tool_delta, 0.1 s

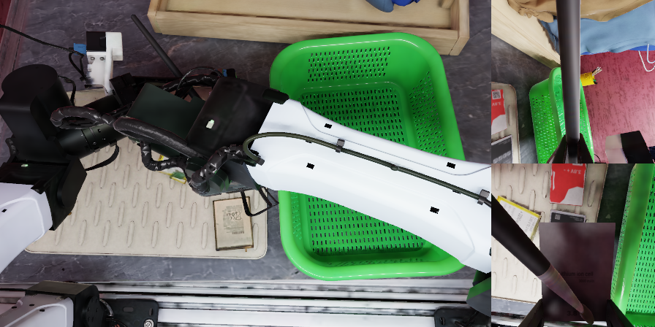R -53 568 201, -1 97 26, 99 -2 14, 55. L -134 524 306, 82 21 53, 33 -93 -15, 10. Camera 705, -8 94 34, 100 8 0

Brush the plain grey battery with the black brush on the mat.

R499499499500501499489 L545495512500507506490
